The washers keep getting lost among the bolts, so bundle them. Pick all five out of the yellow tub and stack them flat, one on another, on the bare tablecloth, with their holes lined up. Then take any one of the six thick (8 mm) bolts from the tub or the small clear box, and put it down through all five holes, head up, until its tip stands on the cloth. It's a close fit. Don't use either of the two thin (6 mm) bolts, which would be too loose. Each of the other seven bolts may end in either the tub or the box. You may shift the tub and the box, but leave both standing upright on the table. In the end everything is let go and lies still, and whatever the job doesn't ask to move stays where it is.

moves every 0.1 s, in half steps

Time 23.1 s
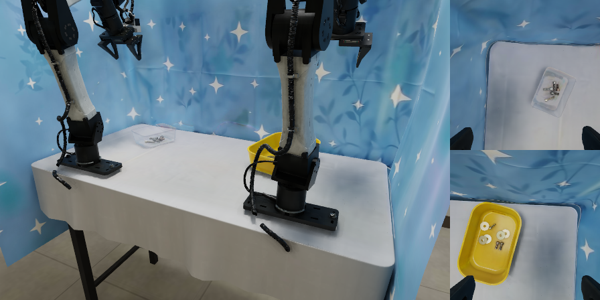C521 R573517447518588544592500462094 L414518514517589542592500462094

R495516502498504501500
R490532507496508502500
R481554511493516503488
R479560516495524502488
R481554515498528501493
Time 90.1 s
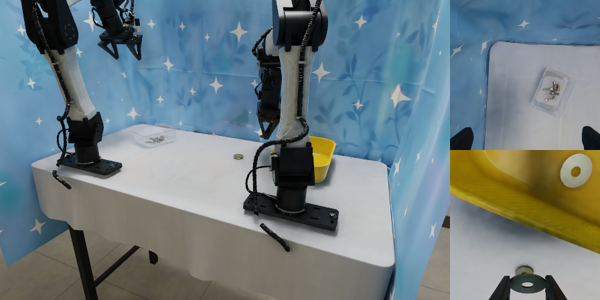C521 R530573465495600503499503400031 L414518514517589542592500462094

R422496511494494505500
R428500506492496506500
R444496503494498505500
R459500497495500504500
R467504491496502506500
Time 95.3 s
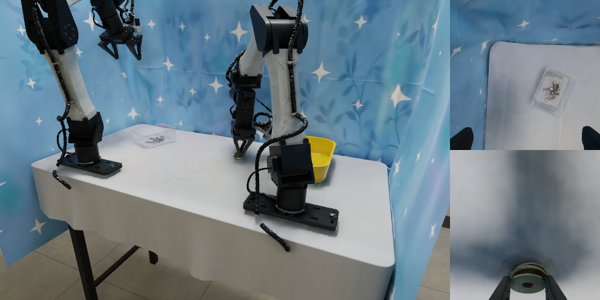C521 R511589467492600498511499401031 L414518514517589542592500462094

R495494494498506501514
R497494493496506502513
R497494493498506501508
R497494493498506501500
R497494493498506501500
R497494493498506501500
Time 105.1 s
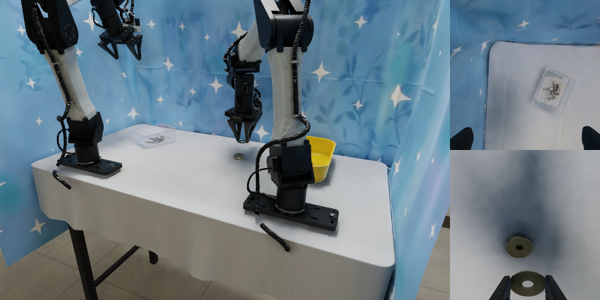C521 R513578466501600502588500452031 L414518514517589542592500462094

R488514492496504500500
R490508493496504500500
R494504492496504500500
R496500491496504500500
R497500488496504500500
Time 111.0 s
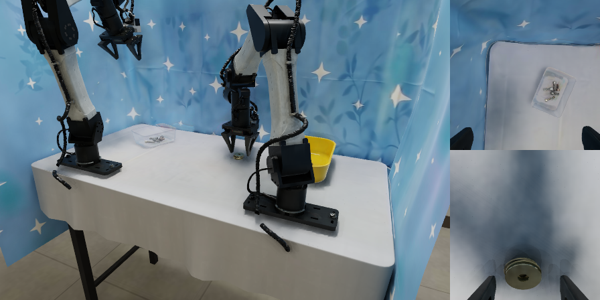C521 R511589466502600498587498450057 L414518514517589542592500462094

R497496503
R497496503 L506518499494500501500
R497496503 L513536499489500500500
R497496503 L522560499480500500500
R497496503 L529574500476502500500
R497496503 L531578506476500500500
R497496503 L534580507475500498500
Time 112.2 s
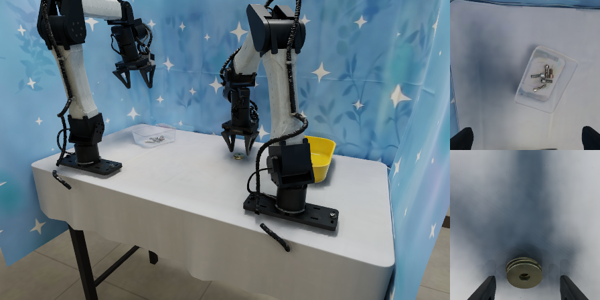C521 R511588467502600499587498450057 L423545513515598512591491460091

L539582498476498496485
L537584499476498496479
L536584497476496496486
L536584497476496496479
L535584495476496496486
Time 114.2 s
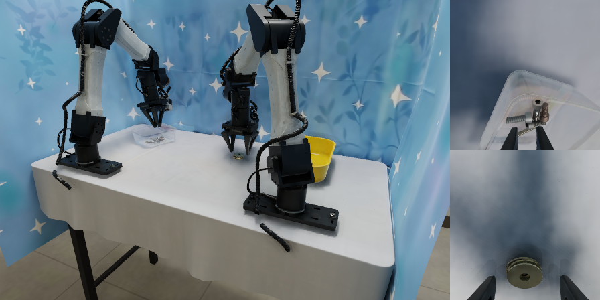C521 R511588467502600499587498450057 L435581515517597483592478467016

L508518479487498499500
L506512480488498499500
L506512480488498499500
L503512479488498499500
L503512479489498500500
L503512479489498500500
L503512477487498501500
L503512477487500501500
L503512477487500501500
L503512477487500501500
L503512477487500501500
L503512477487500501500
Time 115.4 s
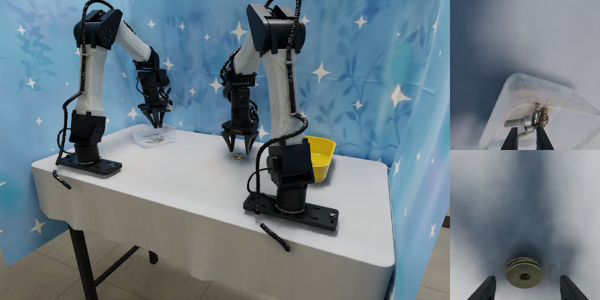C521 R511588467502600499587498450057 L435582515517597482592478467016

L503510477489498500500
L500506480489498500500
L499502483492498501500
L497500488494498501500
L497500488494498501500
L497500488
L497500488
L497500488
L497500488
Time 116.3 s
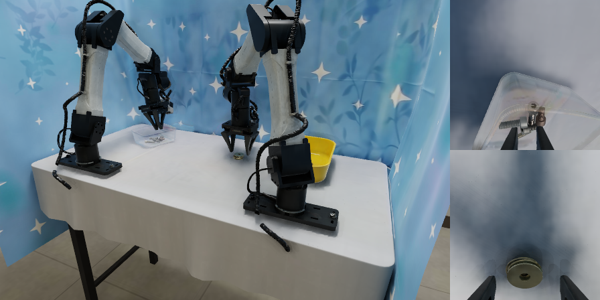C521 R511588467502600499587498450057 L436583514518596480592476468016

L495500489
L495500489
L496502491
L497502493
L497502493
L497500493
L497502493
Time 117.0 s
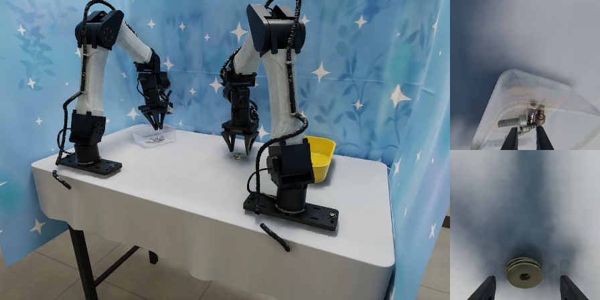C521 R511588467502600499587498450057 L436583513518596479592476469016

L498500495
L498500496
L497500497
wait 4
L511498495505500498505
L524498496513500494505
L526510499513500494500
L526510514515500493500
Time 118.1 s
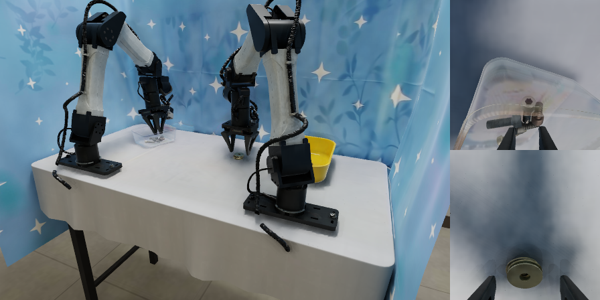C521 R511588467502600499587498450057 L437586508516595475592476469020

L522508529517498494500
L519510531515498495500
L516516526512500497500
L512516521509500496500
L511520519509500496500
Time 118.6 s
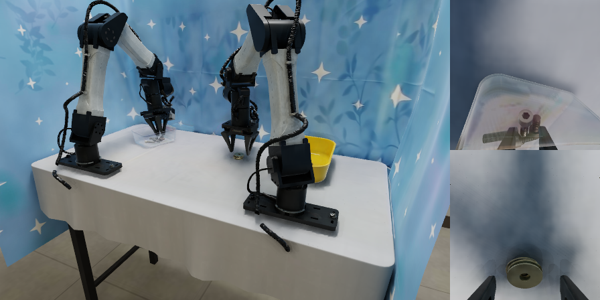C521 R511588467502600499587498450057 L438588509517596477592476469020

L511520519509500496500
L512520521509500496500
L512516521509500496500
L509510520510500498500
L509508520510500498500
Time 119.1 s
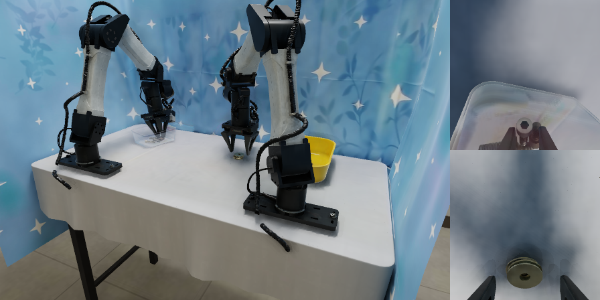C521 R511588467502600499587498450057 L439590509517596476592476470020

L509506520510500498500
L509506520510500498500
L509508520510500498500
L509506520510500498500
L509506520510500498500
L509506520510500498500
L509506520510500498500
L509506520510500498500
L506506517510502498500
L503504512506502499500
L502504510506502499500
L502504510506502499500
L502504510506502499500
L501504508
L501504508
L501504508
L501504508
L501504508
L501504508
L501504508
L500506515509502500500
L499508522512500503500
L496508526513500505500
L498508525512500503500
L498508525512502503500
L498508525512502503500
L498508525512502503500
L500506520510500502500
L502506514506500499500
L503504507504500498500
L503504507
L501504508
L501504508
L501504508
L501504508
L501504508
L501504508
L501504508
L501504508
L501504508
L501504508
L501504508
L501504508
L501504508504500500493
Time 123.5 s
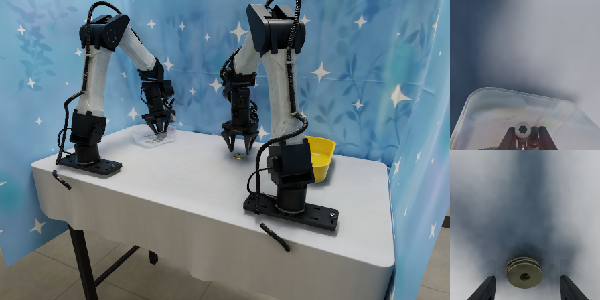C521 R511588467502600499587498450057 L439590510518596478592476470019

L501504508504500500493
L501504508504500500489
L501504508504500500490
L501504506504502500491
L501504506503502501491
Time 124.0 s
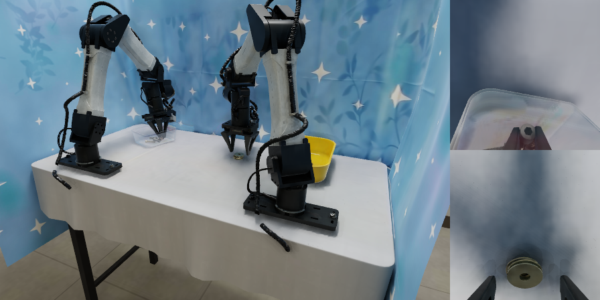C521 R511588467502600499587498450057 L439590511518596478592476470013

L499504507503502501495
L499504507503502501495
L499504507504502500495
L500504509
L499504507
L501504506
L499504507
L499504507
L499504507
L499504507
L499504507
L499504507
L501504506
L501504506
L501504506
L498488505
L498474505
L497460503
L497446503
L500446504
L499448503
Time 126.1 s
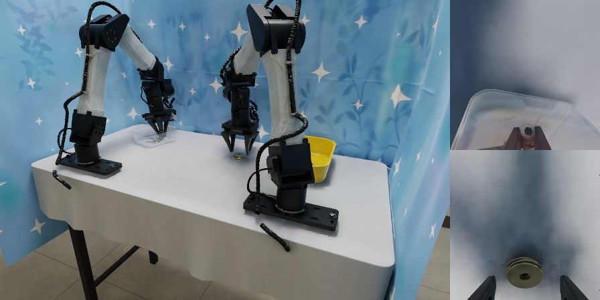C521 R511588467502600499587498450057 L440590511519596479592476470013

L497452499
L494454496
L496454495
L496454495
L496454495
L496454495
L496454495
L496462495
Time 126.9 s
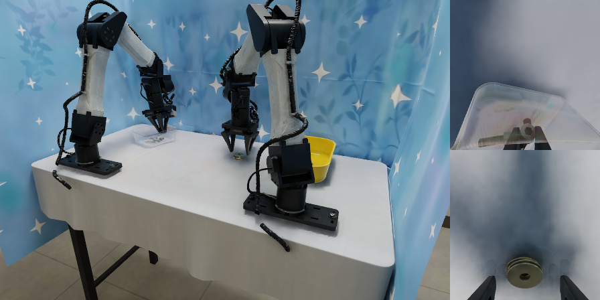C521 R511588467502600499587498450057 L440585513519596482592476469013

L494478492
L492494488493500503490
L494502487493500503490
L495502489495500502490
L496502491
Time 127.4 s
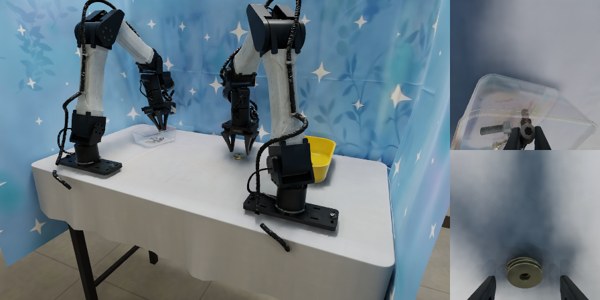C521 R511588467502600499587498450057 L440583512519597482592476469013

L496502491
L496502491
L496502491
L497502493
L497502493
L498502496
L498502496
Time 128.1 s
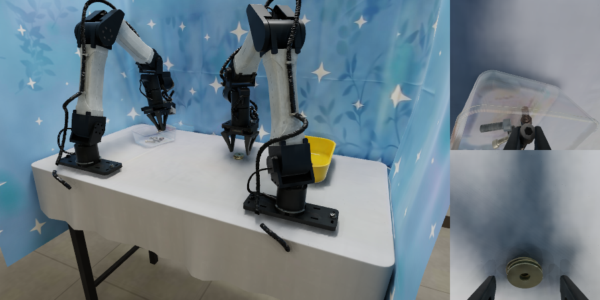C521 R511588467502600499587498450057 L440583511519596481592476469013

L499502498
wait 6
R500506500 L500488500513506499490
R498512501 L501472502526512495490
R498516501 L509456500540518491490
R498522501 L516448506549520487490
R496528502501500502500 L534448511553522482490
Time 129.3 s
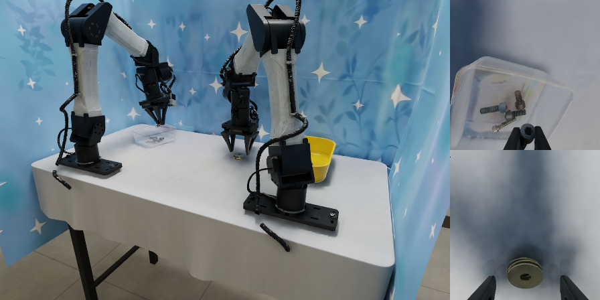C521 R511588467501600500587498450057 L440576509521598495589479459013

R496532502 L548450513554520480490
R499532498 L559448513555520477490
R500530496 L565444517557518476490
R501530493 L567442522557516476490
R500530491 L570442523558514474490
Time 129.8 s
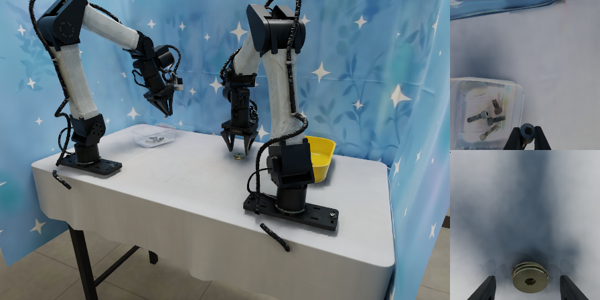C521 R511589468501600502587500450057 L450565505533593518578484440013

R502530490 L571448525557512472490
R502528490 L570450528557510470490
R502528490 L569450532556506464490
R501528488 L567450536555504457490
R501528488 L567448536555504451490
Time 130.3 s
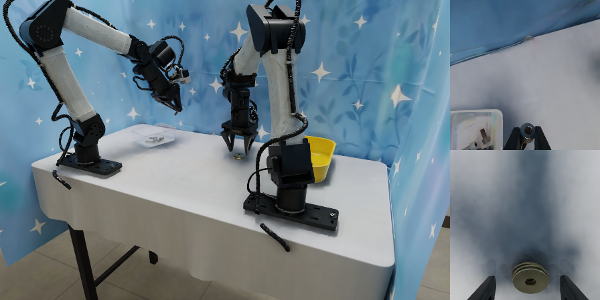C521 R511589468501600502587500450057 L459562504547580536570491429013

R502528490 L570442534556504448490
R502528490 L575436534558504445490
R500528491 L578428532559506442490
R500528491 L577422533560506440490
R502528490 L576414532560506438490
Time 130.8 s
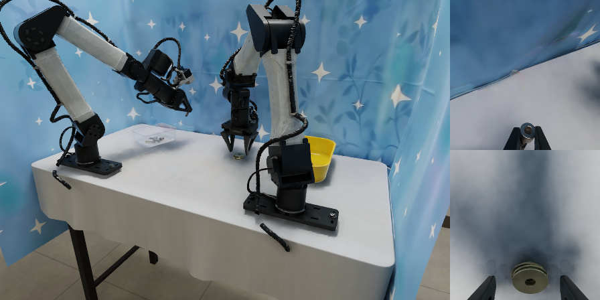C521 R511589468501600502587500450057 L469561504565558549563495423013

R502528490 L575412530560506438490
R500528491 L571416525559506440490
R500528491 L547438521545504458490
R502528490 L524450515532500470490
R502528490 L508458512522498481490
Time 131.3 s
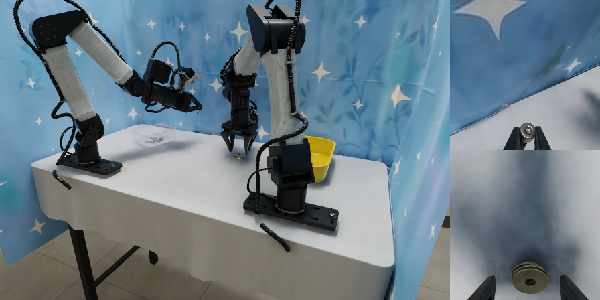C521 R511589468501600502587500450057 L478558505575537554559498420013

R500528491 L501474508517498488490
R500528491 L500488504512498492490
R500528491 L499492503510500493490
R502528490 L499494503508500494490
R502528490 L497498503507500497490
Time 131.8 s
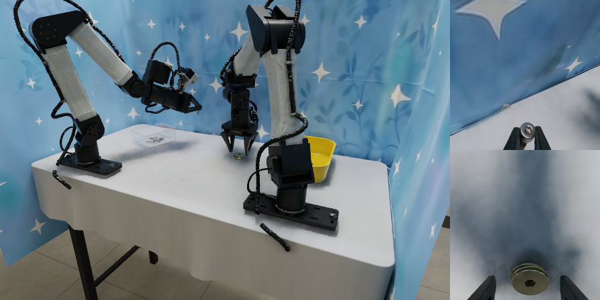C521 R511589468501600501587500450057 L477559505575537555560498420013

R500524491 L497502503505500498490
R499520494 L497502503
R499520494 L497500503505500498490
R501520493 L499500503507500497490
R501520493 L499498503506500495490
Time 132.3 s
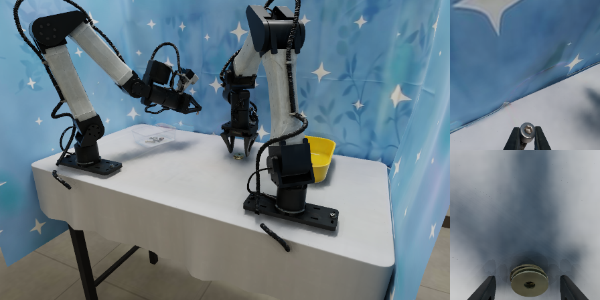C521 R511590468501600501587500450057 L477560505574539555560499420013

R501520493 L500496504506500495490
R501520493 L500494504506500495490
R501520493 L500494504506500495490
R501516493 L500494504506500495490
R501510497 L500492504508500494490
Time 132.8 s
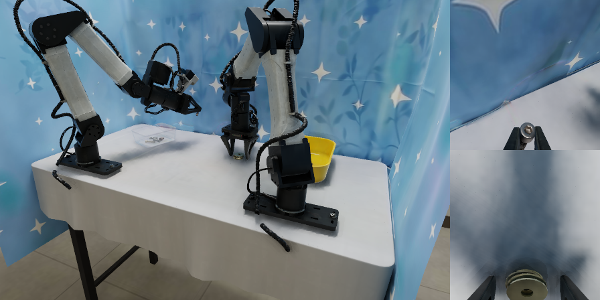C521 R511592467501600499587499450057 L477561505574539554560499420013

L501492506508500494490
L502490505507500492490
L503486507507500492490
L503486507507498492490
L503486507507498492490
R500502500500500500495 L503486507507500492490
R498502501501500502495 L503486507507500492490
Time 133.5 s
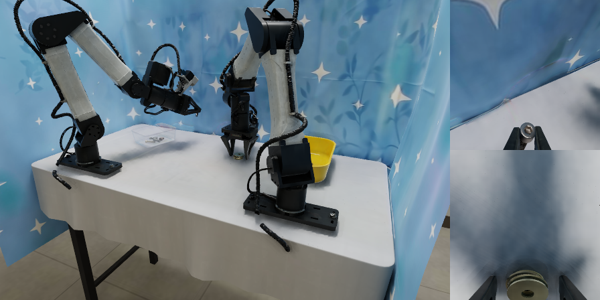C521 R511592467501600499587499450054 L476561504574540554560499420013

R500502500500500500494 L503486507507500492490
R502502499500500500494 L503484507507500492490
R504500498499500498494 L503484507507500492490
R502500499499500498494 L505484506507500492490
R502500499499500498494 L505484506507500492490
